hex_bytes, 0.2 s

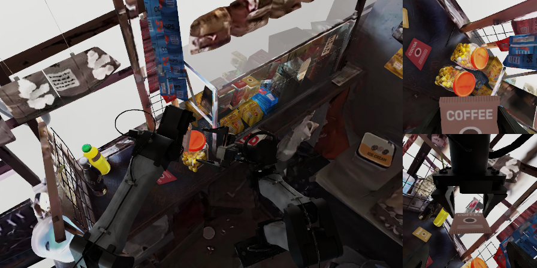R -2 680 423, -98 -14 14, 20 -62 76, 92. L -99 677 446, -10 76 64, 18 -62 76, 66. Camera 970, -1 83 56, 100 1 0

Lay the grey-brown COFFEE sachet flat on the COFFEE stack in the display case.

7EC81B84E82A7DF81C0008017FE805800800800666
